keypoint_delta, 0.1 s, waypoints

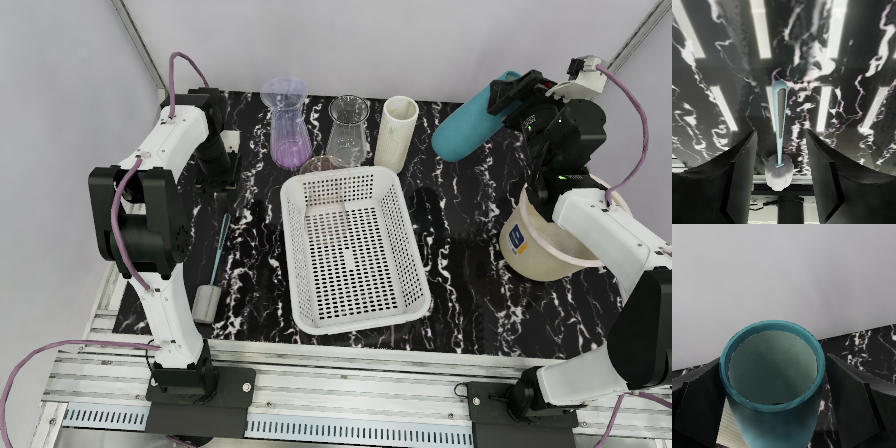R 338 511 546, 0 -3 100, 93 37 1, 75. L -241 728 421, 0 100 0, 100 0 -5, 38. Camera 810, 1 89 45, 100 -2 0

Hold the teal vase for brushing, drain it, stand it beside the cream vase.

R484505522523532497452482501 L500500499500500502500500502
